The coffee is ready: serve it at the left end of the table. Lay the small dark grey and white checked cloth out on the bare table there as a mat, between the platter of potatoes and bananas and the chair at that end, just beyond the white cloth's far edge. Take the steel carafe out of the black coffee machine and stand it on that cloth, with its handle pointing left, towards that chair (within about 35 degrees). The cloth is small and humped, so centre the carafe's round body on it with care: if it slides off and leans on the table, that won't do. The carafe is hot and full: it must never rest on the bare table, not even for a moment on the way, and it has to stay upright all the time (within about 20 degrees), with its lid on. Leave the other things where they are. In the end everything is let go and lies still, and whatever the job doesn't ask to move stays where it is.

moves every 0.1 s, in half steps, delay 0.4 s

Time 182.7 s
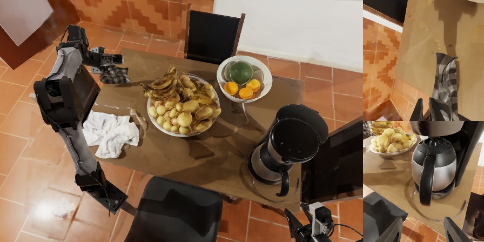C563 R589701274473540587596504528057 L423700424540577549501553415010

L528512513496506493492
R496502499 L529514509496506493492
L529516509494506493492
L527516509494506493492
L527516509494504493492
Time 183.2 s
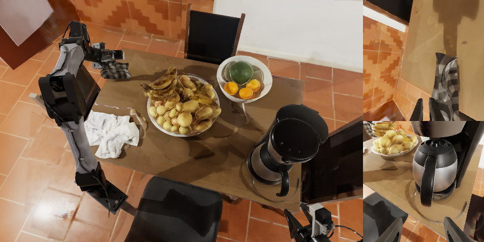C563 R589701274471538588595505529057 L422702431541577550501554416010

L526514504494504493492
L524514498494504493492
L524512496495504495492
L521512494495504495492
L521512494495504495492
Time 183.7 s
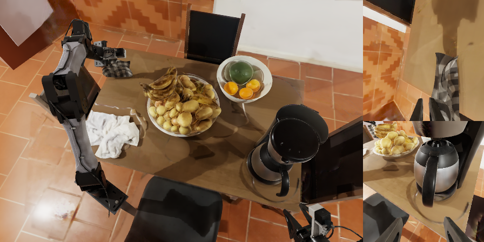C563 R588701274471537588595505530057 L423703434541576550501554416010

L519512495497504495492
L517510495497504495492
L513508495497504495492
L507506496
L505504497
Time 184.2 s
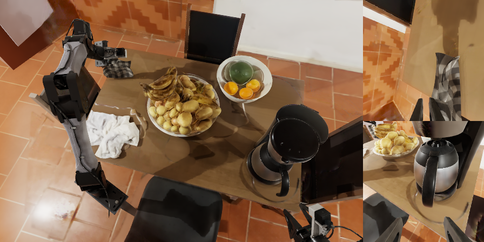C563 R588701274471537588595505530057 L425704434542577549501553415010

hold
hold
hold
hold
hold
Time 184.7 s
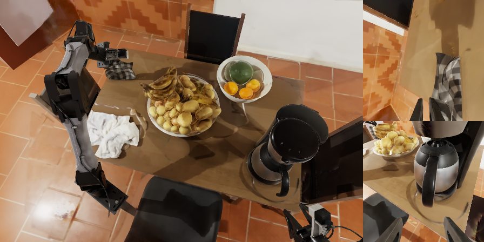C563 R588701274471537588595505530057 L426705433544576547501552415010

hold
hold
hold
hold
hold
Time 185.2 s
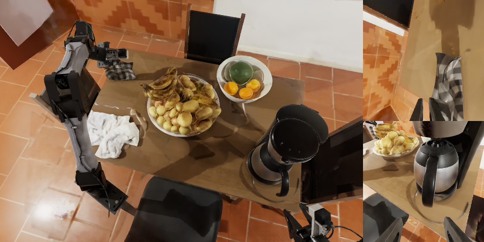C563 R588701274471537588595505530057 L426705433544576547501552415010

hold
hold
hold
hold
hold
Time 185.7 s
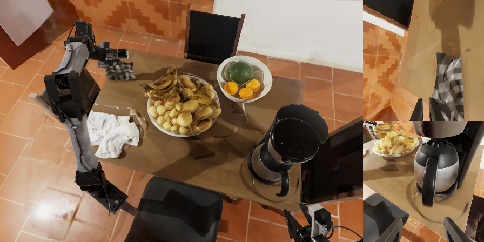C563 R588701274471537588595505530057 L426705433544576547501552415010

hold
hold
hold
hold
hold
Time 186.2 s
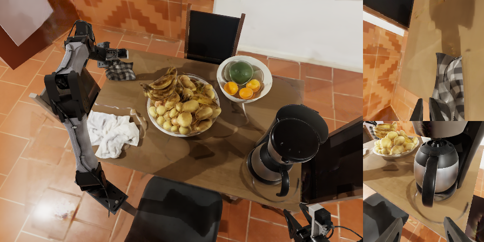C563 R588701274471537588595505530056 L426705433544576547501552415010

hold
hold
hold
hold
hold
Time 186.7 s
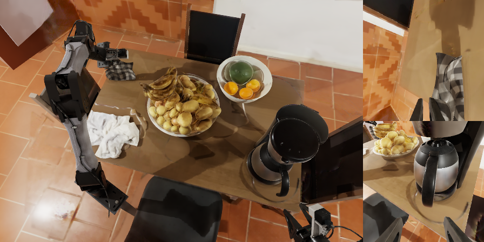C563 R588701274471538588595505530057 L426705433544576547501552415010

hold
hold
hold
hold
hold
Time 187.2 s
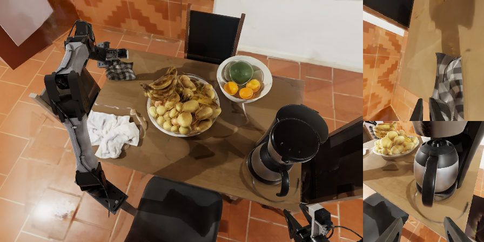C563 R588701274471538588595505529056 L426705433544576547501552415010

hold
hold
hold
hold
hold
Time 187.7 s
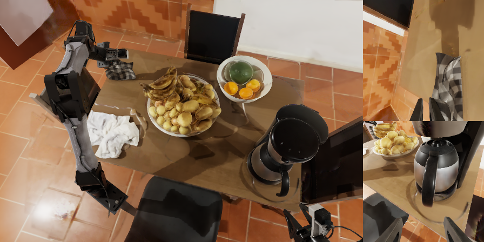C563 R588701274471538588595505529056 L426705433544576547501552414010

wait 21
R500504506 L500504484
R499510511 L500508467
R495524520 L500508444
R491534527495498505500 L498498430
R486530524494496510500 L498492443
R486532526494498510500 L495496441
R487532530495498505500 L496508437
R486528524494498508500 L496510443
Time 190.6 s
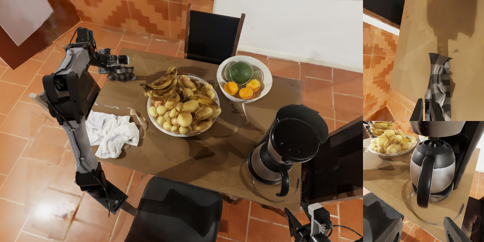C563 R590704276472537589595500530056 L427710425544577545501550413010

R483526523492500510500 L496512443
R486522526496500507500 L493516440
R485518522496500507500 L492512446
R485516521494502510500 L490518447502498499492
R487512520494502508500 L489524451502498499492
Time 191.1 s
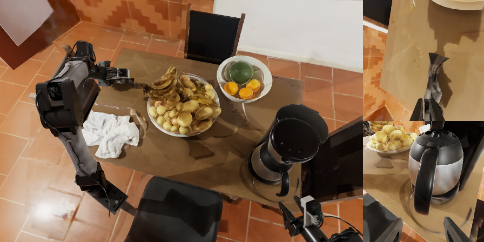C563 R589709282470537588595501531056 L428713412544577546500551414010

R487512520494500508500 L490526453
R489512513495500505500 L490524461497496503492
R492508510 L490518470497496503492
R492506508 L489514474495494505492
R491506506 L489514480497494505492
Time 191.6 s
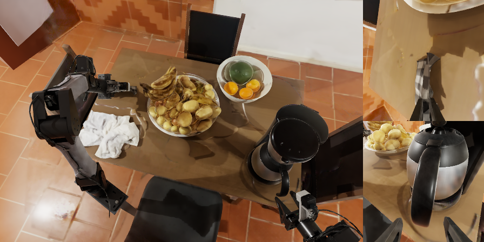C563 R587712286470537588595503532056 L429719399544578545499550414010

R491506506 L488512485497494505492
R491504506 L488512487497494505492
R493504504 L488514487495494505492
R493504504 L488516485495494505492
R493502504 L488520485495494503492
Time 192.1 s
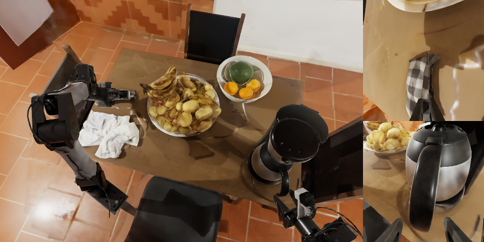C563 R586713287470537588595503531056 L429722393543579543500548412010

R495502503 L488520485495494503492
L488518487495494503492
L489518490495494503492
L488516493495494503492
L488516493495494503492
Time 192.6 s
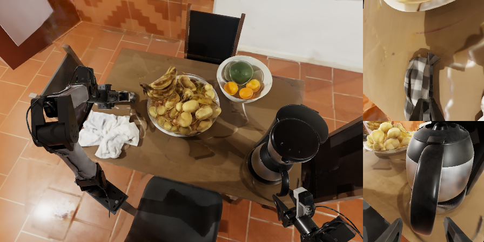C563 R586713288469538587595504532056 L428723391542580544499548413010

L488514495495494503492
L488514495495494503492
L488514495495494503492
L490514494495496503492
L492512494494496502492
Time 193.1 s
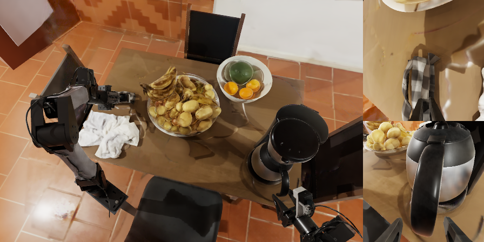C563 R586713288469538587595505531056 L428723391542580544499549413010

L495512495494496502492
L495512495
L495510495
L495510495
L495510497
L495508497
L495508497
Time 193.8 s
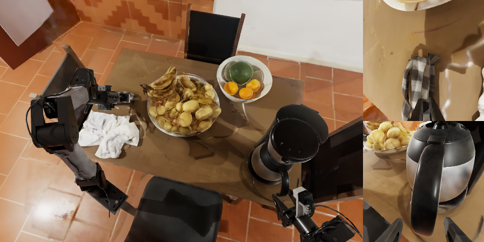C563 R586713288469538587595505531056 L428724391541580544500548412010

L498508499
L498508499
L498506499
L498506499
L499506498
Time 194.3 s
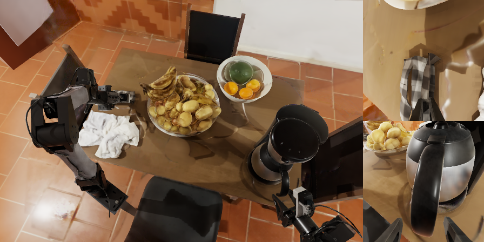C563 R586713288469538587595505531056 L428724391541580544500548412010

L499506498
L499504498
L499504498
hold
hold
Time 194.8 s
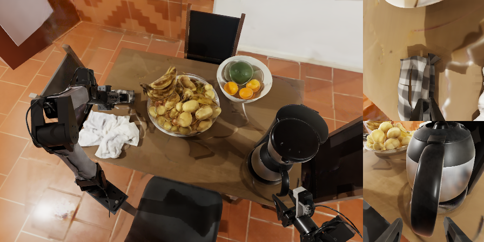C563 R586713288469538587595505531056 L428724391540580544500548412010

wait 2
R500500500500500500460 L501500498500502500514
R500500500500500500460 L501498498500502500514
R500500500500500500465 L502498499500502500510
R500500500500500500475 L502494501
R500500500501500502475 L502494501
R500500500501500502475 L504492501
L502492501
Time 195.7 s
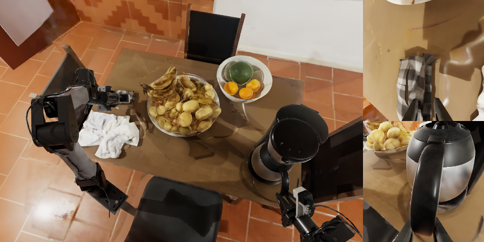C563 R586713288469538587595504532026 L427725390540581543501547412022

L502494501
L502494501
L502492501
L502492501
L503494503
L503492503
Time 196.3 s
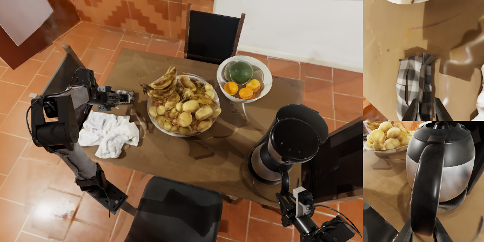C563 R586713288469538587595504532026 L427725390539581543501547412022

L503494503
L503494503
L503494503
L501494504
L501494504
L501494504
L501494504
L501496502
L501496502
L501496502
L501496502
